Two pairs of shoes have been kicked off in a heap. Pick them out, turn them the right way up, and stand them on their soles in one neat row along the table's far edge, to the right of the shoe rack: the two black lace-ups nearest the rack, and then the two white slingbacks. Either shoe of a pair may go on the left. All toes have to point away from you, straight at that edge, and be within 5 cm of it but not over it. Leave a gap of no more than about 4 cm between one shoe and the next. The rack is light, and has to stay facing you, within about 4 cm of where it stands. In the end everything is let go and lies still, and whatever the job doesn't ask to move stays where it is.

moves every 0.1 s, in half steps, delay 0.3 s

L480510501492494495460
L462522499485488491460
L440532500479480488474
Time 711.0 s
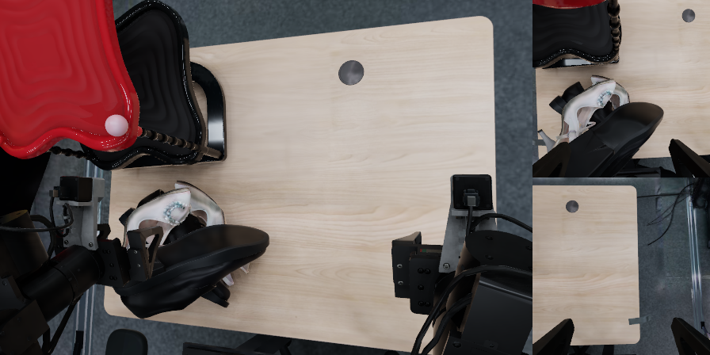C569 R508639246504587548600498495092 L396642249505590543600497494092

L432532497479478484493
L452516494487484487500
L453512490491484487500
L451512486491484485500
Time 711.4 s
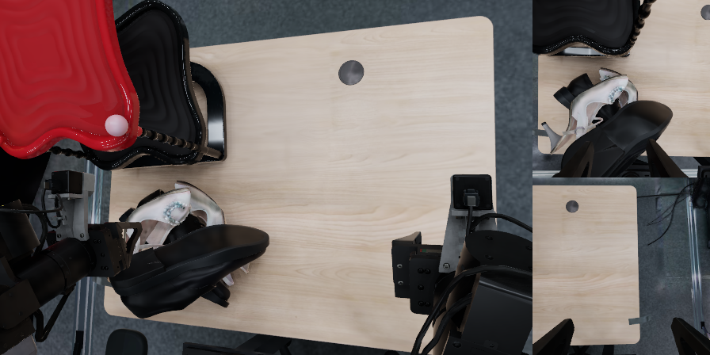C569 R508639246504587548600498495092 L388648250503593536600495505048

L449514488491482483500
L441518486489480483500
L443520484489480481500
L447516482491482481500
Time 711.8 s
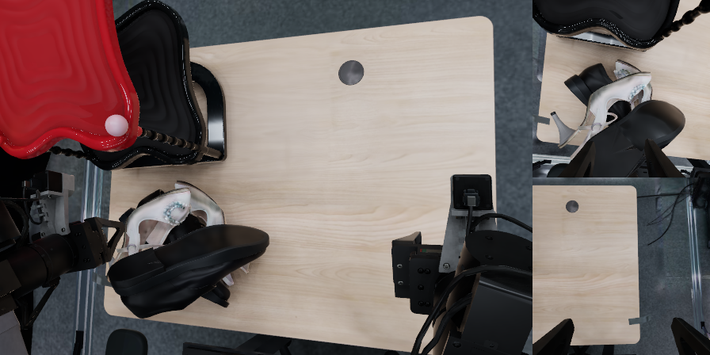C569 R508639246504587548600498495092 L377652249503595530598491519047

L445518478493480481500
L446520476495480482500
L448518476495480482500
L448522472495480482500
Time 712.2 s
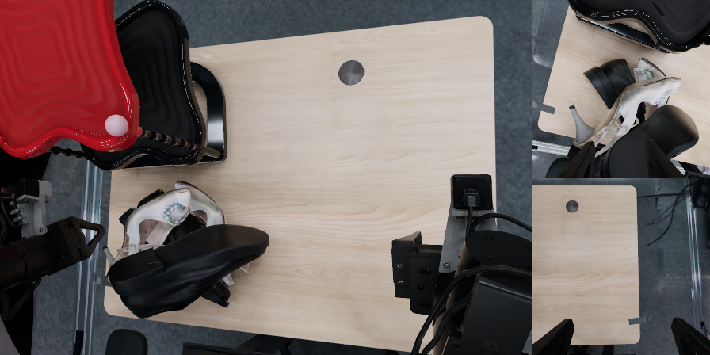C569 R508639246504587548600498495092 L364657246505597525593486534047

L450524468495480480500
L464520471495484482500
L476524476497486482500
L487524483499488482500
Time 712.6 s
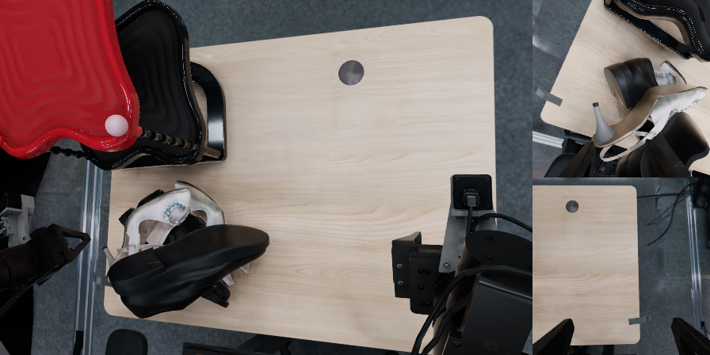C569 R508639246504587548600498495092 L353662242508597522586482548047

L491526485499488484500
L493530487497488484500
L498528494499492486500
L508522497499496486500
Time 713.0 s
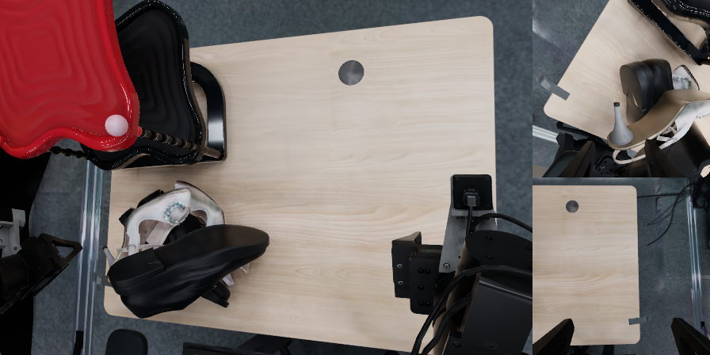C569 R508639246504587548600498495092 L346666237511597520580479556047

L516518495499498488500
L521516493499498488500
L523516492497498488500
L523510494499498488500
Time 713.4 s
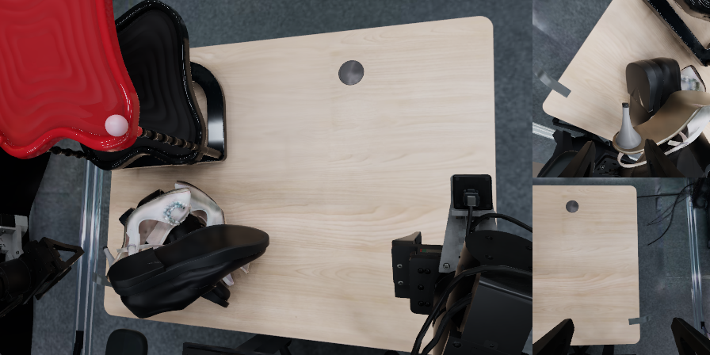C569 R508639246504587548600498495092 L345670235513597519578478559047

L523506494499500490500
L523504494499500492500
L518500495501500492500
L516496497502498494500
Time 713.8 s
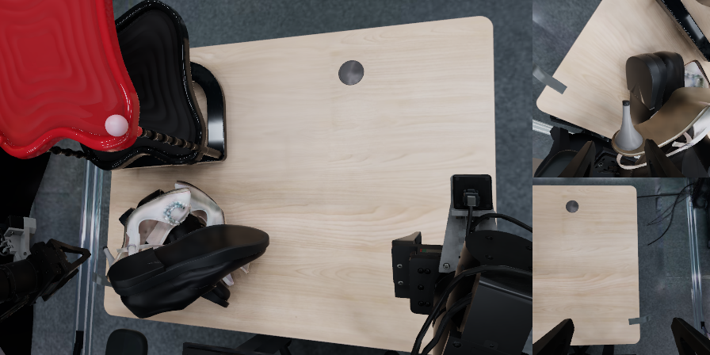C569 R508639246504587548600498495092 L347672234516597517577477560047

L514494499502498494500
L514494499502498494500
L514492501
L514492501
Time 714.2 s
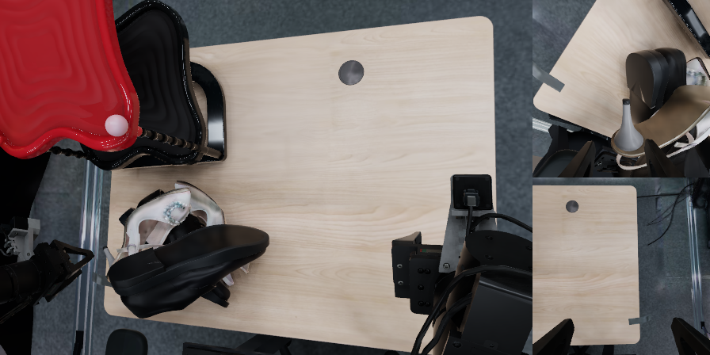C569 R508639246504587548600498495092 L348673233518597516576477560047

L514494499
L510494497
L510494495
L508494495
L506496494
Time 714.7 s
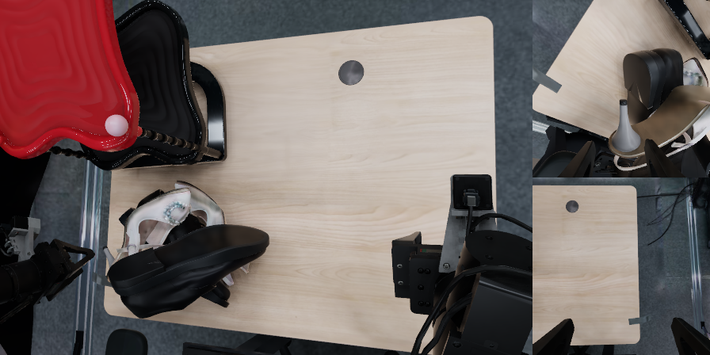C569 R508639246504587548600498495092 L348673234519597517576475560047

L504498496
hold
hold
hold
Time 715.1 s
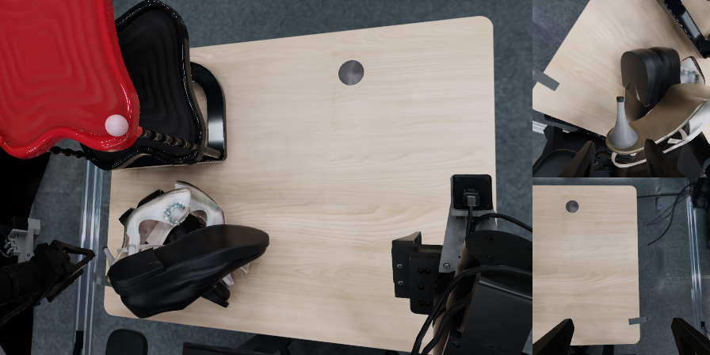C569 R508639246504587548600498495092 L349673234519597517575474560047

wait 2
L499512510504500504500
L501524518508498507500
L501538520508498507500
L494542528507498509500
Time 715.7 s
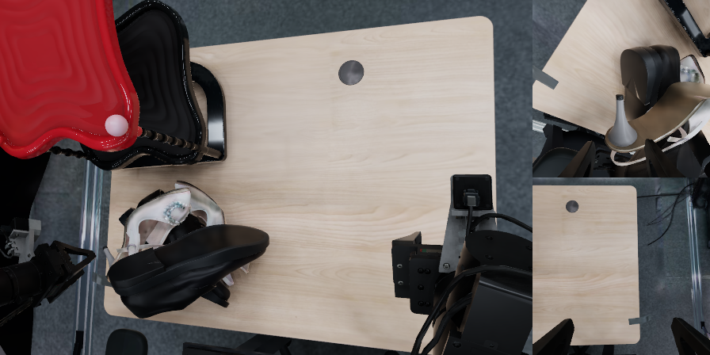C569 R508639246504587548600498495092 L350673233520597517575474561047

L488528529507500511500
L488526527507500509500
L488524523507500509500
L493528520506500506500
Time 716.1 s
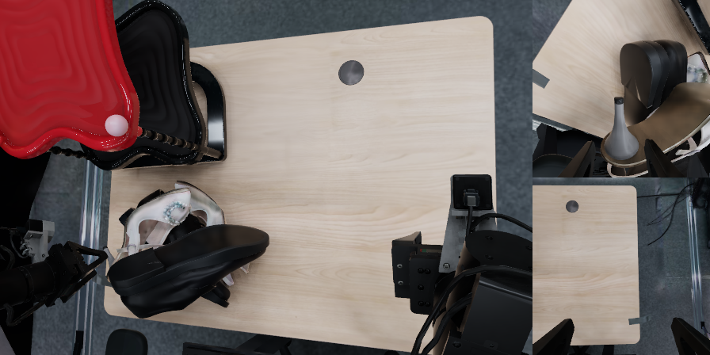C569 R508639246504587548600498495092 L352678233521596516574473562047

L491520519506502506500
L491514519506502506500
L491514515506502506500
L495520512504502504500
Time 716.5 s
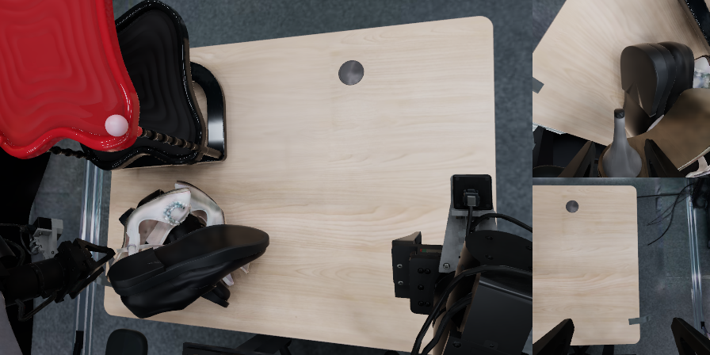C569 R508639246504587548600498495092 L353682234521596516573473562047

L495522512502502502500
L495518512
L493514514
L493512514
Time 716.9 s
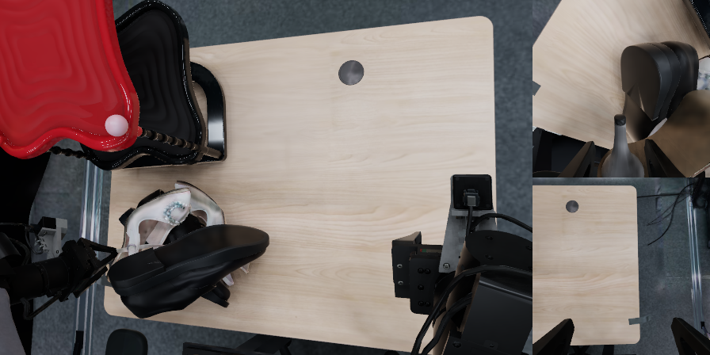C569 R508639246504587548600498495092 L353684234522596515573473562047

L491508515
L491508515
L491508515
L491506513
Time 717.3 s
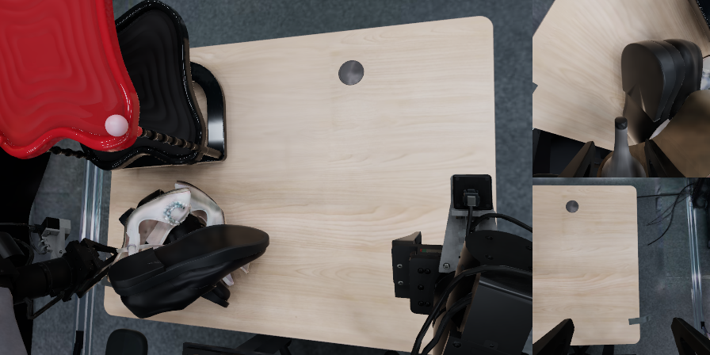C569 R508639246504587548600498495092 L354686234522596515573473563047

L491506511
L493506508
L496504504
L500504502
L500504500
